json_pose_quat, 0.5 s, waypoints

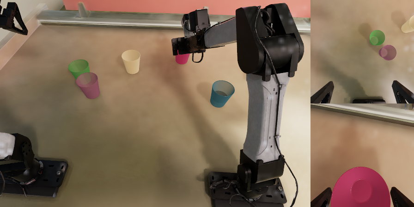R 557 -146 82, 74 22 -64, 28 -96 -1, 92. L 271 353 307, 44 0 -90, 1 -100 0, 95. Camera -142 -65 562, 61 4 -79, 7 -100 0
{"right": {"position": [0.557, -0.146, 0.082], "rotation": [0.064, -0.896, -0.127, -0.421], "gripper": 0.092}, "left": {"position": [0.271, 0.353, 0.307], "rotation": [0.000, -0.974, -0.006, -0.227], "gripper": 0.095}}

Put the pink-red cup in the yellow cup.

{"right": {"position": [0.559, -0.146, 0.082], "rotation": [0.061, -0.893, -0.129, -0.426], "gripper": 0.070}}
